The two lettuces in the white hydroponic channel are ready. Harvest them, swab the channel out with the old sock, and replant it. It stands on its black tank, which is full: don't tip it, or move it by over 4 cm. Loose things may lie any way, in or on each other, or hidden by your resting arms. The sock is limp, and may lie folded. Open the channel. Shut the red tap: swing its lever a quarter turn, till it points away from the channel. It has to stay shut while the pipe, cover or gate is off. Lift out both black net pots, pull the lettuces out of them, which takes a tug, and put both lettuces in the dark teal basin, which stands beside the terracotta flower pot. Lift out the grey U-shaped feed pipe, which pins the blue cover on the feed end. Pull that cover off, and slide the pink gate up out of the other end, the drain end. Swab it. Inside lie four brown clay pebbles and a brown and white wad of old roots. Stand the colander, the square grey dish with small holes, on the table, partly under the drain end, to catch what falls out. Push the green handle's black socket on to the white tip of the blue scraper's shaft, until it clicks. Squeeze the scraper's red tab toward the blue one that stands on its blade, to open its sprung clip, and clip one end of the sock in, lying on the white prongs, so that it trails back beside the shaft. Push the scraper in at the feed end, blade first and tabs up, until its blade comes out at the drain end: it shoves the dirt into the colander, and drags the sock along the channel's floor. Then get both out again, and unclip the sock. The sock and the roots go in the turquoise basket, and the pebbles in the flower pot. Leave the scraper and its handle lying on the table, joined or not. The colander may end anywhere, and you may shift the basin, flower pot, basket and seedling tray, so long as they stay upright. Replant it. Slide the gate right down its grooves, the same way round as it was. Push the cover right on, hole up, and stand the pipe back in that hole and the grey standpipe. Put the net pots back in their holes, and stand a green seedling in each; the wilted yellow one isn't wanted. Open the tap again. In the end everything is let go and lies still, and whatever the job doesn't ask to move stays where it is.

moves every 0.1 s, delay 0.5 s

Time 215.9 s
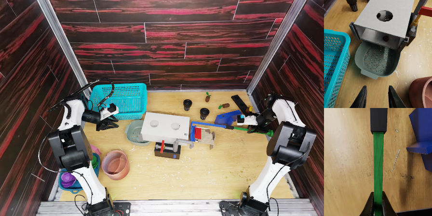C551 R607697369477597502515501599009 L435679371574566515520500402033

R504503501
R503503502
R502503501
R501502501
R501502500
R500502500
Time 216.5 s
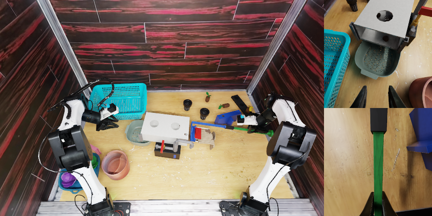C551 R607697369478598502516502599009 L435679371574566515520500402033

R500502500
R500502500
R500502500
hold
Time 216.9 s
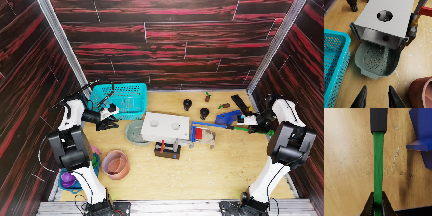C551 R608697369479598502516501599009 L435679371574566515520500402033

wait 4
R498498501500500499492
R495497501499501498492
R495497501
R493496502
R493495502
R493495502
R491494502501500499492
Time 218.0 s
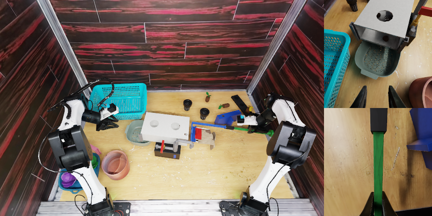C551 R608697369479598502516502599009 L435679371574566515520500402033

R491494502501499498492
R492494501
R495494500
R498494500
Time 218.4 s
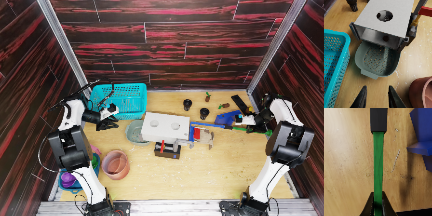C551 R606697370480598501516503599009 L435679371574566515520500402033

R499497499
R498500500
R498500499
R498497500
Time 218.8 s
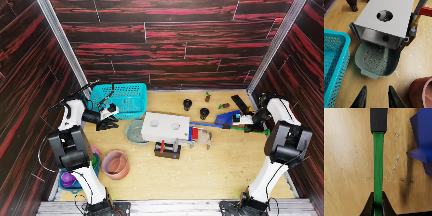C551 R603698371481598500515503599009 L435679371574566515520500402033

R498496500
R495495501
R493496502502500498492
R490496502
